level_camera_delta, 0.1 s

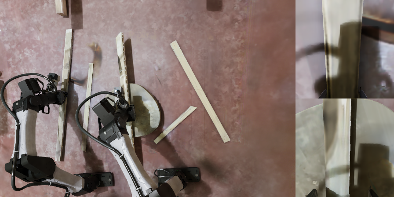R -214 797 -84, -4 97 23, 99 2 11, 54. L -573 877 -24, 3 99 17, 99 -1 -11, 32. Camera 903, -14 99 -5, 99 14 0

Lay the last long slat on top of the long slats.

R566465521515490505501 L545422522512496503484
